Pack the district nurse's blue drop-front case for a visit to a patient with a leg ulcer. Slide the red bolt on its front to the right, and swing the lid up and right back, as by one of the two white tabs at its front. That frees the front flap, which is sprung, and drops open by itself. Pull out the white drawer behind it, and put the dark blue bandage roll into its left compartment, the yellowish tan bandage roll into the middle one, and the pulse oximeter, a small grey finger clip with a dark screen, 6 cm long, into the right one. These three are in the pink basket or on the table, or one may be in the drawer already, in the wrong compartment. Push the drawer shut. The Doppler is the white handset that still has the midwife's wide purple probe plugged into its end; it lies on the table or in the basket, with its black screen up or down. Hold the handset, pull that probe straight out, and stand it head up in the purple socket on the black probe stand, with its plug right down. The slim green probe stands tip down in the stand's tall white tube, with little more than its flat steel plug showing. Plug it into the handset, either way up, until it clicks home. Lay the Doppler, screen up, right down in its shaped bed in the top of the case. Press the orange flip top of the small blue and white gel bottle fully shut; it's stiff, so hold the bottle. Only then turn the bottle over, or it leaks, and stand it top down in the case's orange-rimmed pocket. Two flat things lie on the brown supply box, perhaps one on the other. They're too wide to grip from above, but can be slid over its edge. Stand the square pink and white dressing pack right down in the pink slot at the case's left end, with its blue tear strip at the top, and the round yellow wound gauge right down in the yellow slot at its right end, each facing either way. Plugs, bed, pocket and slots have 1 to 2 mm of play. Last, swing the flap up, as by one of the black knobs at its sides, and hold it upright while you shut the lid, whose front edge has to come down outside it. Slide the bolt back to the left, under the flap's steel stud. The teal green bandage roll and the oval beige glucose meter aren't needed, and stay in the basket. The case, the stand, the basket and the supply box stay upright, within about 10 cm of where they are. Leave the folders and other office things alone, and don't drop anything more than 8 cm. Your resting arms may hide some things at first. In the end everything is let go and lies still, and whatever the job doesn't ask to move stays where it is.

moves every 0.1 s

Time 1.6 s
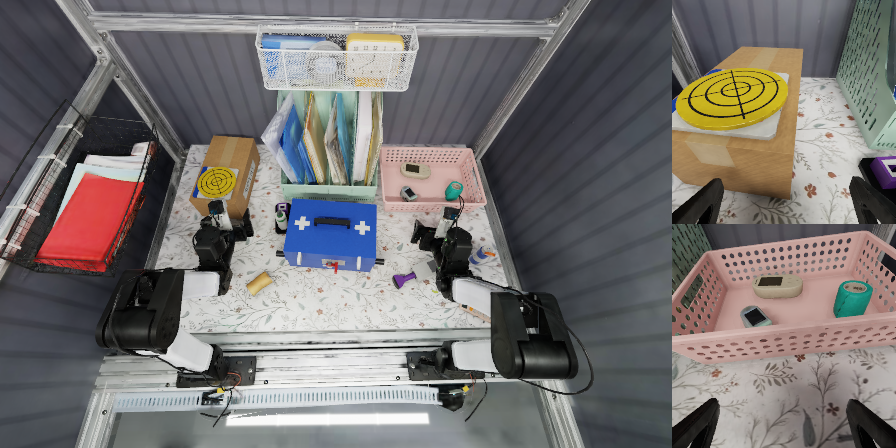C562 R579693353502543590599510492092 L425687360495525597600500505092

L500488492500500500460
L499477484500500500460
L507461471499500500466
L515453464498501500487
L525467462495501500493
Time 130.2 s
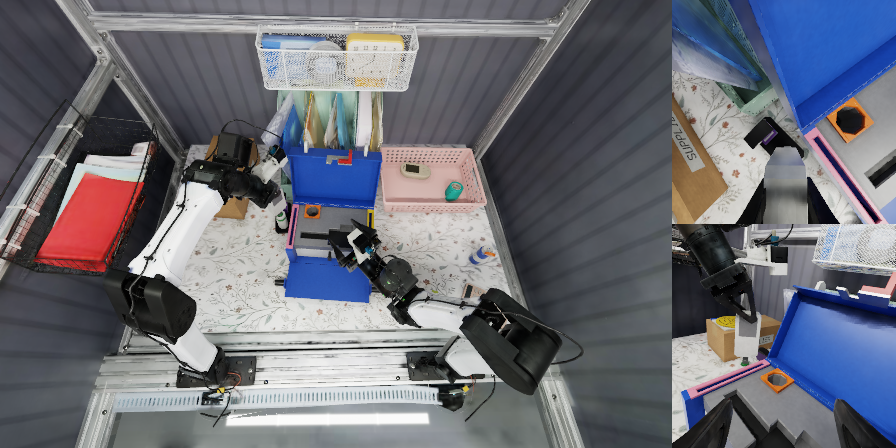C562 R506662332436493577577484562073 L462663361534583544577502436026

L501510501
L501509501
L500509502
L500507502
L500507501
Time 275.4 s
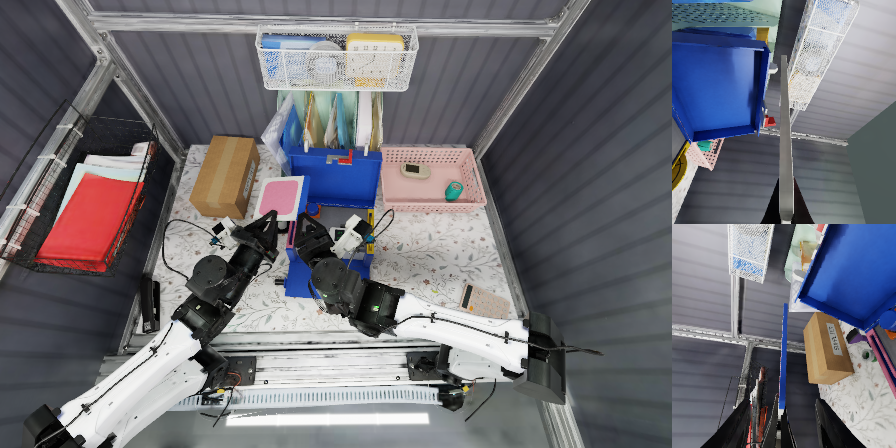C562 R487631322462511592525597498045 L469635329541495591479402504005

R497501521
R497502520
R498504521498500501500
R496503517
R495501518
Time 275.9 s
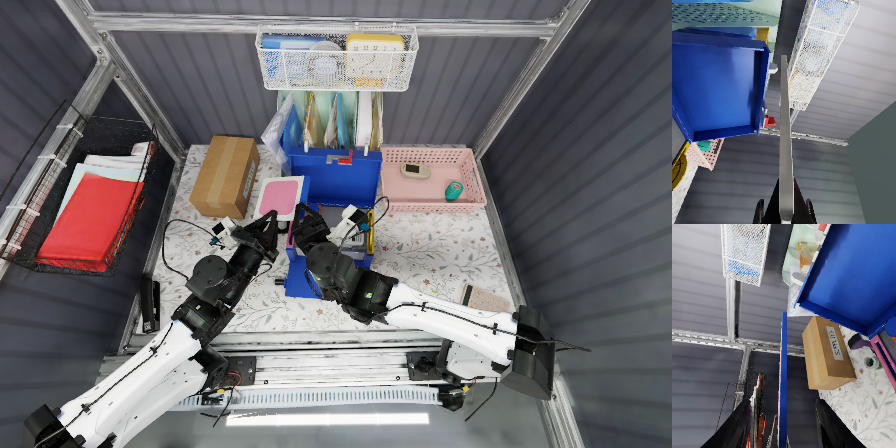C562 R485632329464513592525597496045 L469635329541495591479402504005

R497501515498498501500
R497501512
R496501510
R496502510
R497503511
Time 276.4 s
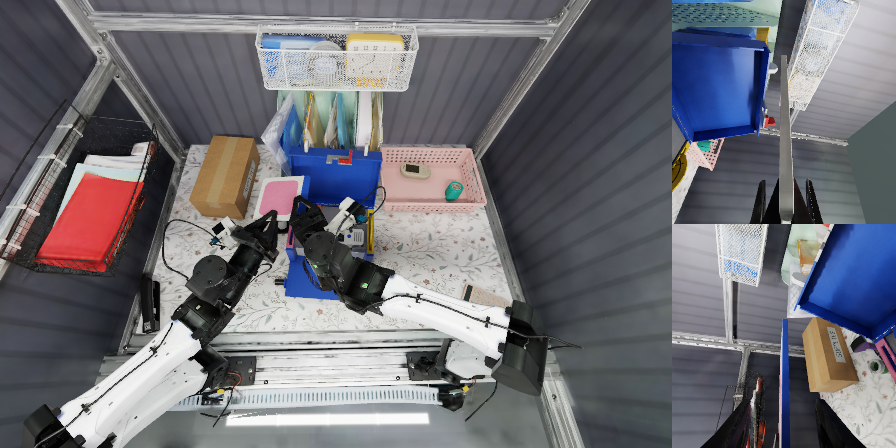C562 R484632333463514592525597495045 L469635329541495591479402504005

R497502511
R498501511
R499500508
R500500506
R500499504
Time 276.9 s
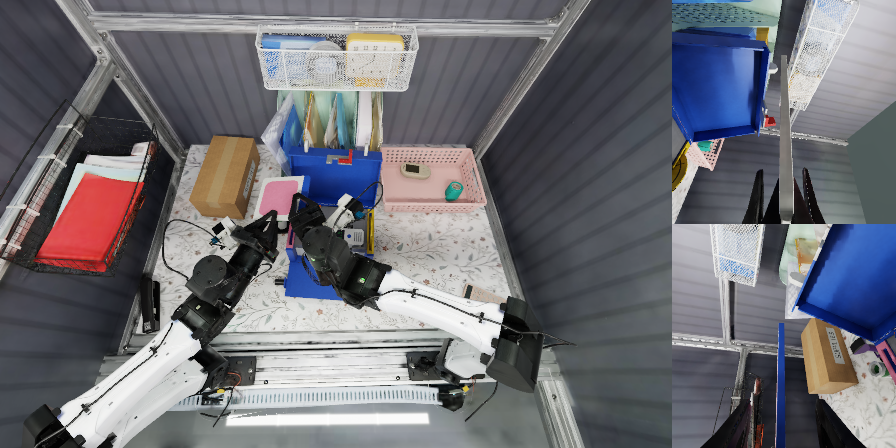C562 R483633336463515592525597494045 L469635329541495591479402504005

R500498503
R500499504
R500498504
R500499503
R500498502
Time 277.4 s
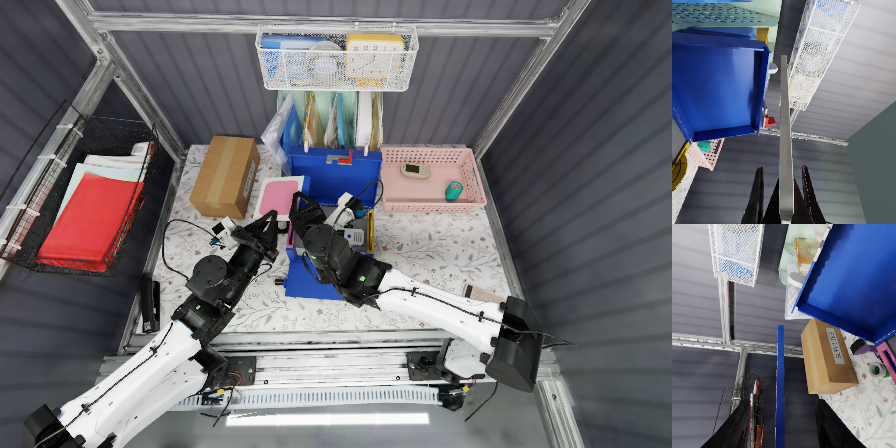C562 R483633337462515591525597494045 L469635329541495591479402504005

R500498500
hold
hold
hold
hold
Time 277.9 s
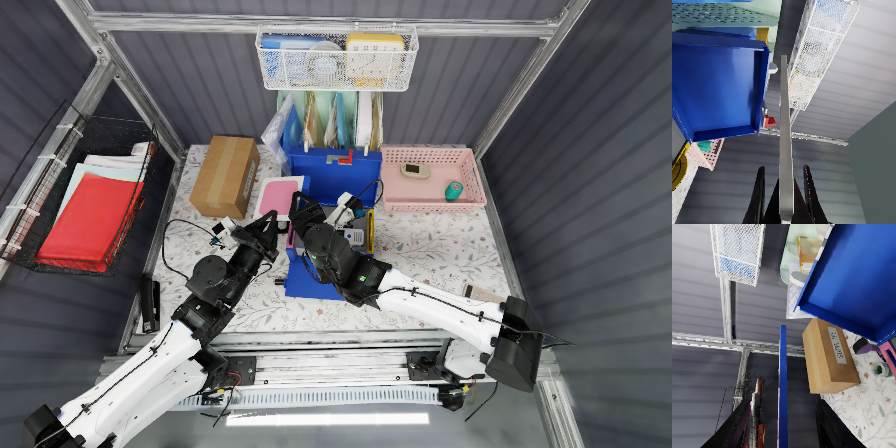C562 R483633337462515591524597495045 L469635329541495591479402504005

hold
hold
R501500500500501500460
R501500500500501500460
R500500500500501500474
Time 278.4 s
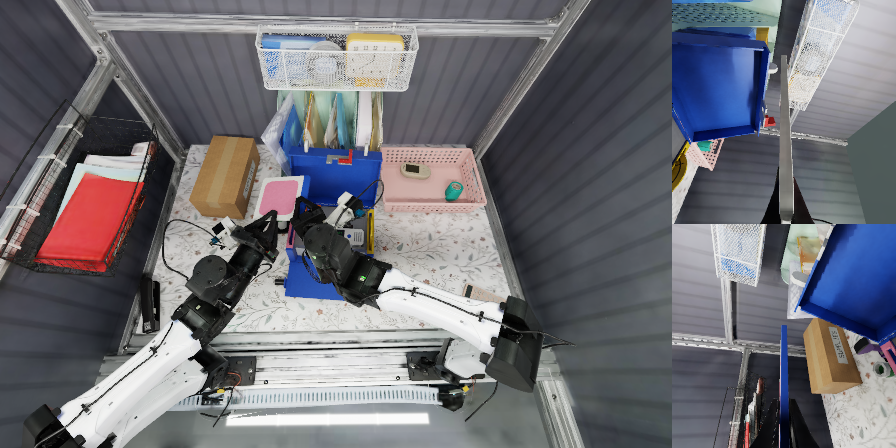C562 R483632337462514591523597495005 L469635329541495591479402504005

R501501500500501499495
R501502500
R501502500
R501502500
R501502500
R501502501
R502502501
R502502501
R501502501
R502502501
R502502501
R501502501
R501502500
R501502500
R501502501
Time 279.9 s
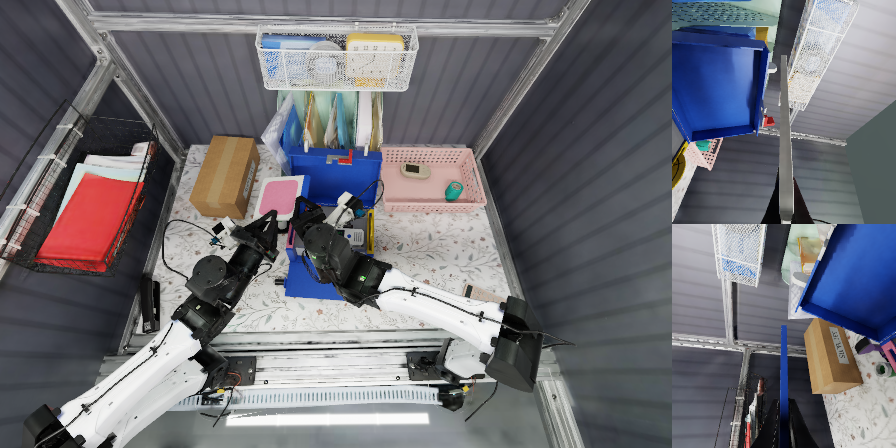C562 R483632337462514591523597495005 L469635329541494591478402504005

R501502501
R501502500
R500502500 L500501500500500500524
R500502500 L500501500500500500524
L500501500500500500518
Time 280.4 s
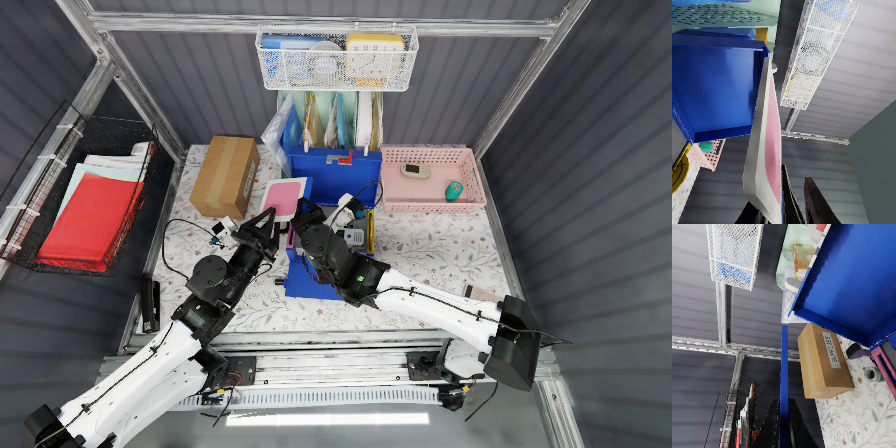C562 R484634337465516592527596494005 L469635329541495591481402503027

R497494498501497504496
R497493498501497504496
R497494498501497504496
R497494498501497504496 L500501499
R497494498501497504496 L500502500
R498494498501498503496 L493505487
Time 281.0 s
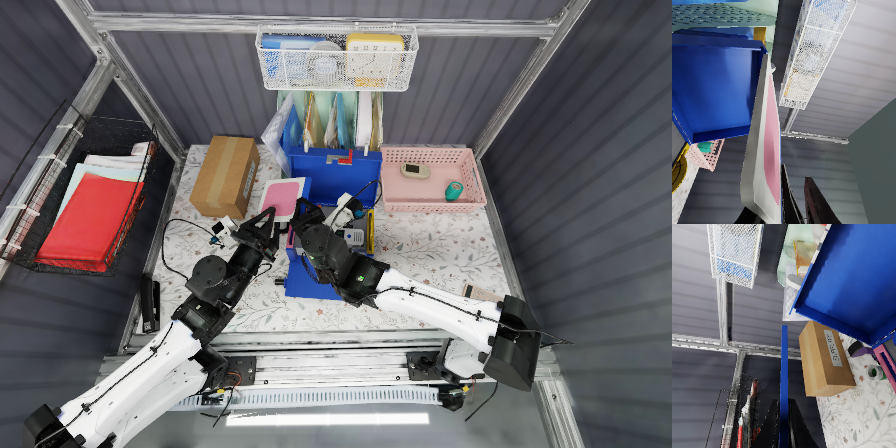C562 R483634337464516592527596494005 L469634329541494591480402502028

R499495499500498503496 L487509475
R501497499 L479511468499501503500
R502498500 L475512469499501508500
R504500500 L475512482500502517500
R502499500 L478518493500504524500
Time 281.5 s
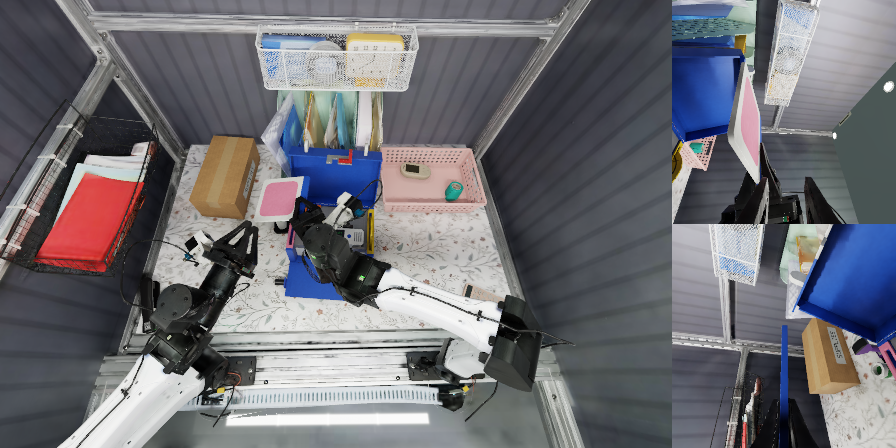C562 R482633337462515591525597495005 L457629318539486591482402492028

R502499499 L482523501499506530500
R502500499 L487522502499510531500
R500505500500501493496 L490512500502512530500
R497511501500502485496 L493506499504514529500
R494514502500502477496 L498507502503515529500
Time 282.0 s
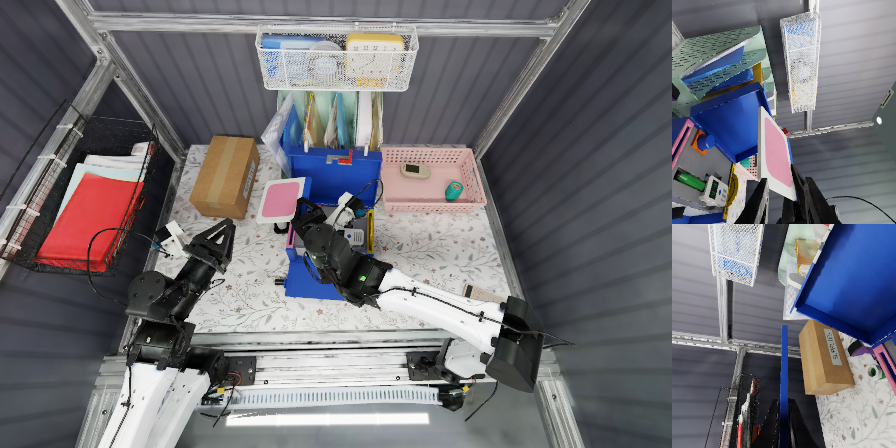C562 R483634337462516591528596495005 L447632321541496591513401490028

R493513504501502473496 L499509505503514529500
R490514504501502471496 L500510508504514528500
R489518503501502470496 L499509509505513528500
R489520502500502469496 L498508511506512528500
R490520502500502468496 L498506512506511528500
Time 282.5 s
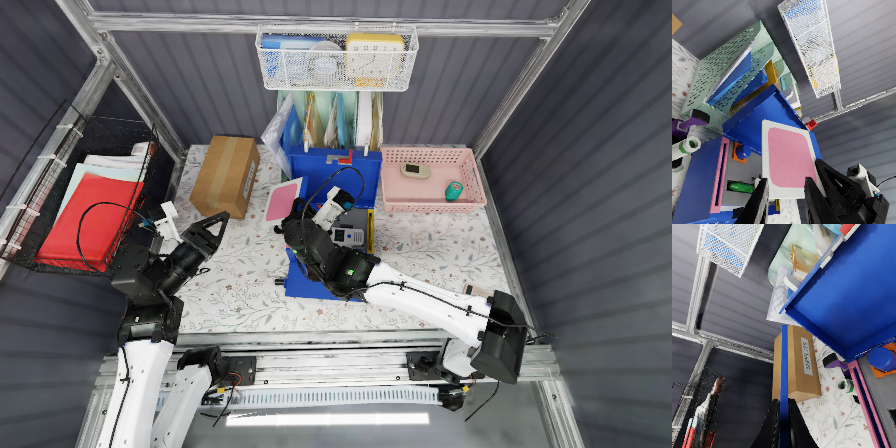C562 R481637338471525592556583495005 L442635327550508586547413482028

R491519502500502468496 L499506513507510528500
R492518502501502468496 L498506514507510528500
R493518502501503468496 L497508514507509528500
R493519502501503467496 L496507514507508528500
R493519502501503467496 L496507515507508528500
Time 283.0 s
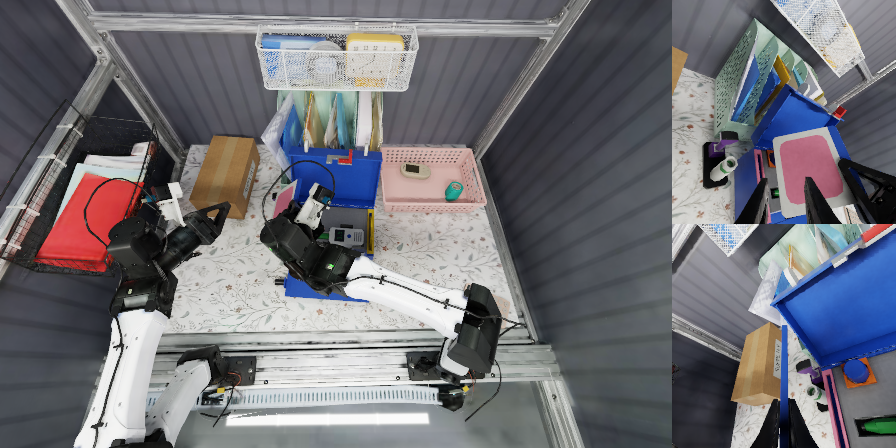C562 R478641339481532593579560495005 L440636335552519583570435470028

R494519501501503467496 L495508516507508527500
R495519501501503467496 L494509516506507527500
R495518501501503467496 L494509515506507527500
R498515500500503475496 L496507509504505520500
R499514500500503476496 L495507509503504518500
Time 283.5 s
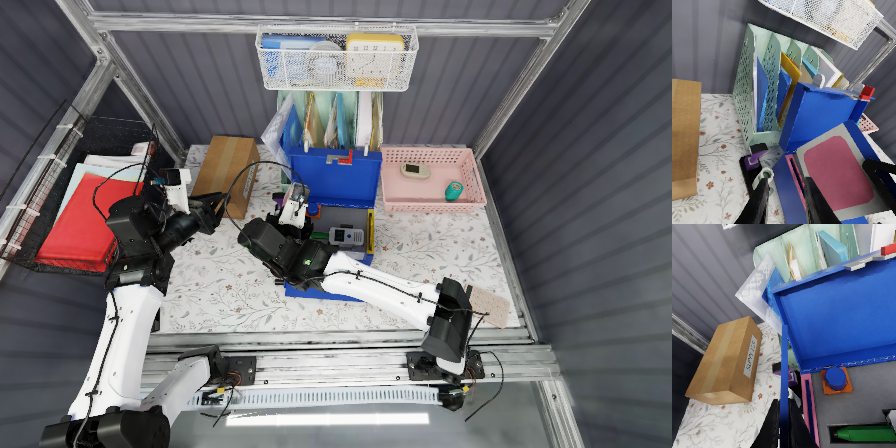C562 R475645340492536593594534494005 L438638342552526581583462459028

R500513500501503477496 L495508509502504517500
R498512500501502478496 L495508510502503516500
R498512499501502481496 L496508507501502512500
R497512499501502482496 L497508505500502511500
R496510499501502483496 L497506506500502510500
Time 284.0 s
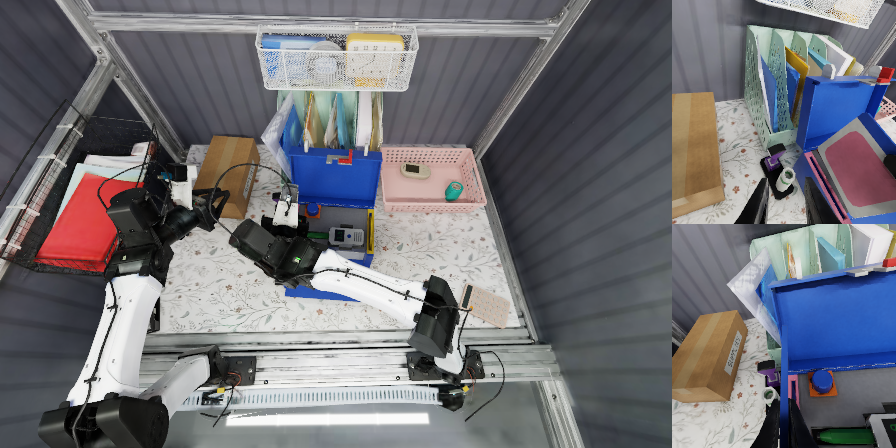C562 R474647341499537593598518494005 L437639346549531581587479455028

R495510500502502483496 L497505508500502511500
R495511499502502482496 L497506507500502511500
R496511499501502483496 L497506506500502510500
R497509499501502486496 L499506503499502507500
R499508498501502489496 L500506501498501504500
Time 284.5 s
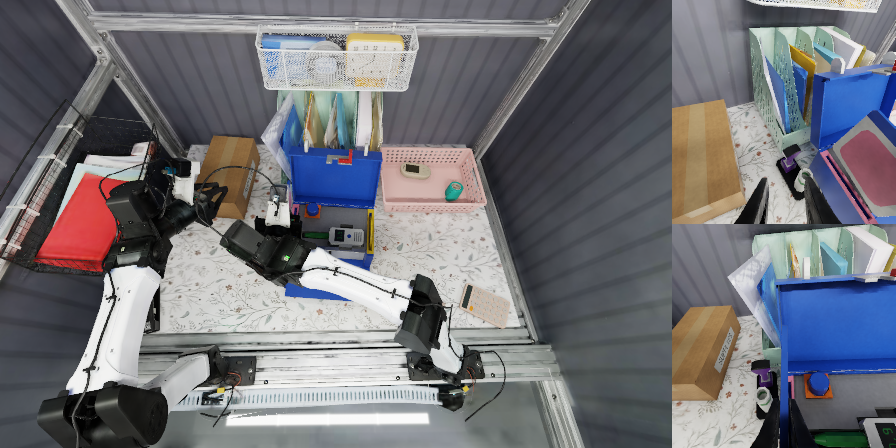C562 R472648341503536593599508493005 L435639349547533582588491453028

R501507498501502491496 L501506499497501502500
R500507498502502492496 L502505499497501501500
R499507498502502493496 L502505499496501500500
R498507499502501493496 L502505499496501500500
R498507499501501494496 L502504499497500500500
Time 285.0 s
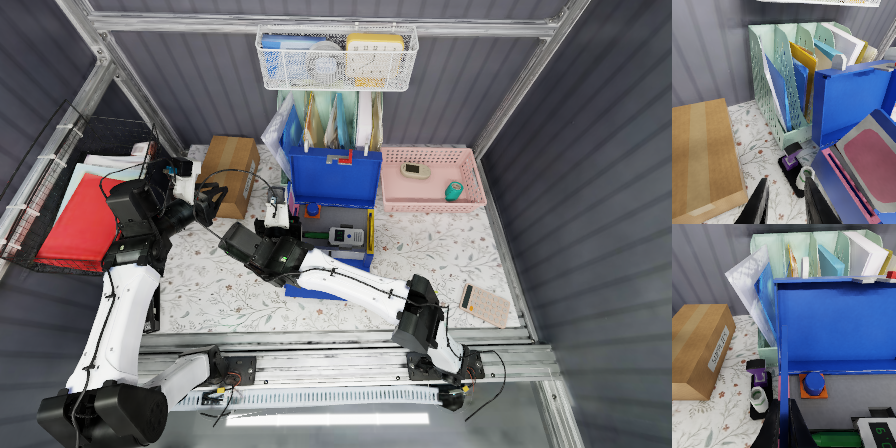C562 R473649341506535593600503493005 L435639349547535581588492453028

R499504499501501496496 L502504499
L501503499
R502498500
R501498500
hold
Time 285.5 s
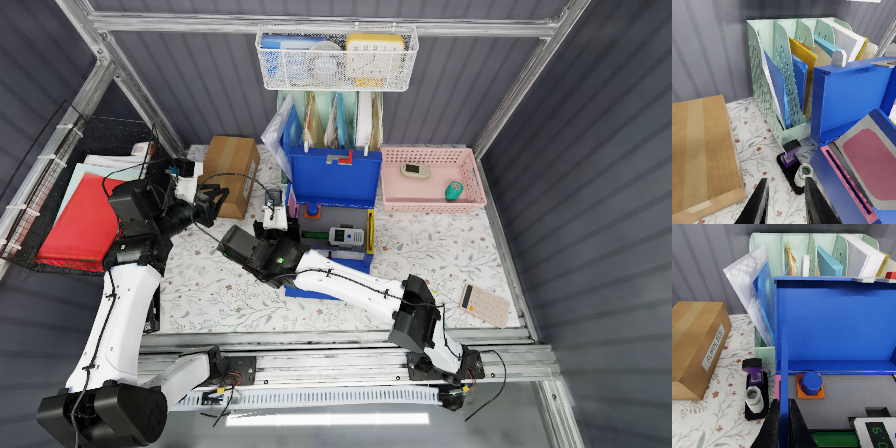C562 R473650341508534594600499492005 L436640348547536581588491453028

hold
R499503499499499501496
R498506499
R497508499499498501496
R497511499
R498513498
R499511498
R499508498
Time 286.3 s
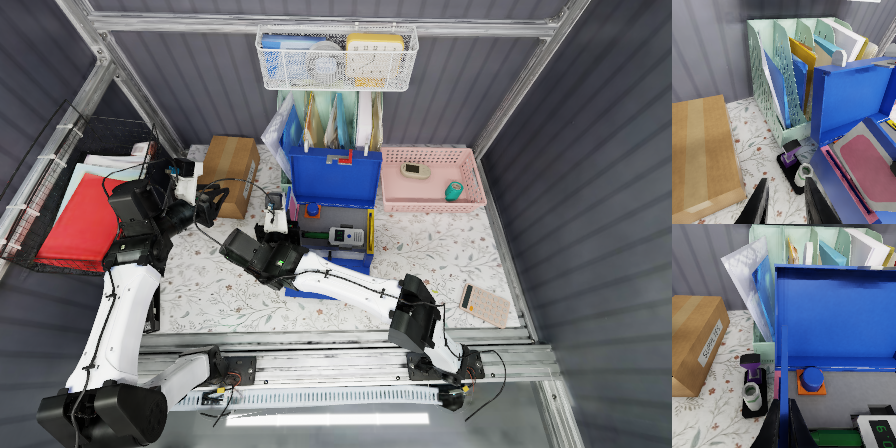C562 R472655341508535593600498492005 L436640348547536581588491453028

R499503498499498502496
R499499498499498503496
R499497499499498503496
R500497498499498503496
R500498498499499503496
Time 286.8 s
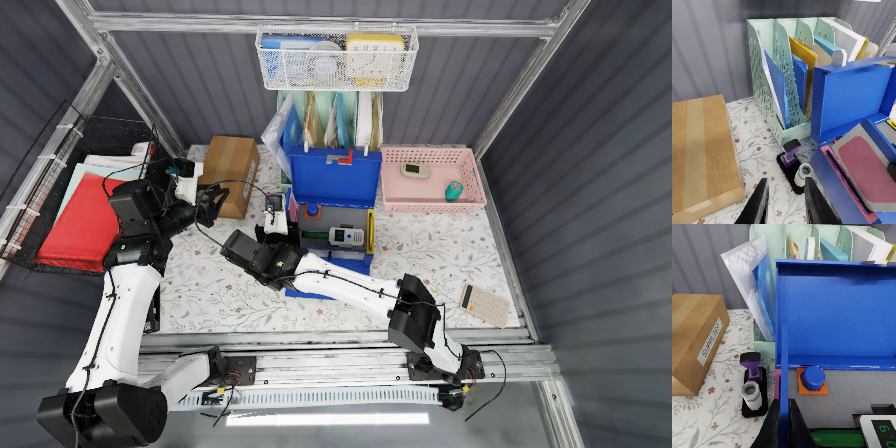C562 R472656341508534594600498492005 L436640348547536581588491453028

R500498498499499503496
R500496498499499503496
R500496498
R500495499
R500496499
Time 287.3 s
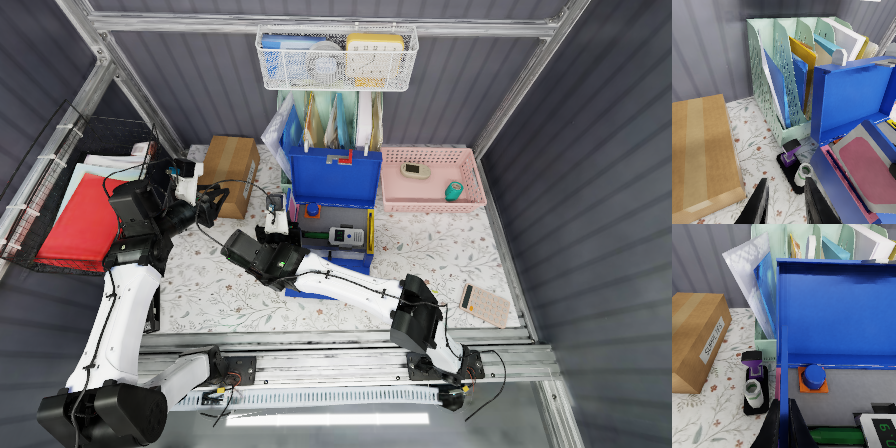C562 R472655341507535593600499493005 L436640348547536581588491453028

hold
hold
hold
hold
R499503501
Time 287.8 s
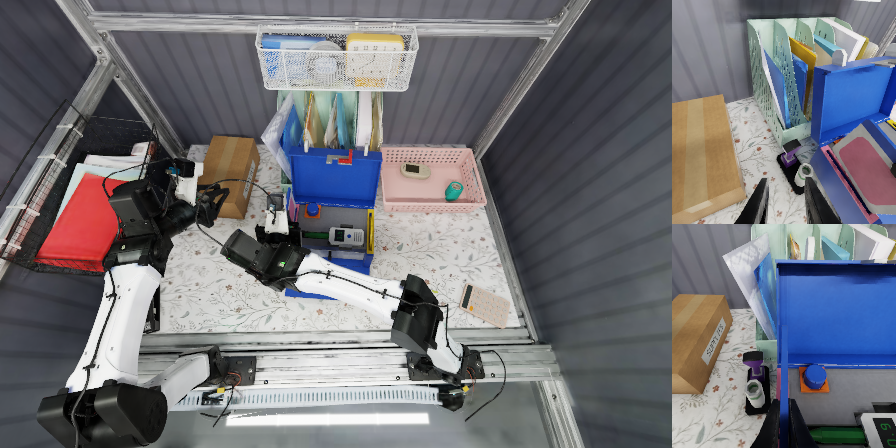C562 R472655340506536593600500493005 L436640348547536581588491453028

R499506501
R499508501
R499511501
R499512500
R499513499
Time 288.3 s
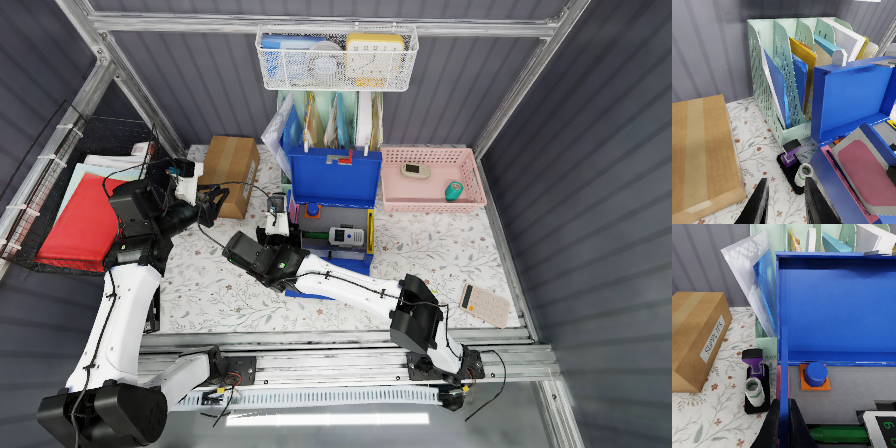C562 R472657340506535593600500493005 L436640348547536581588491453028

R498515498499499500496
R498518498498499500496
R498522500494498499496
R498524502491498499496
R497527505489497499496
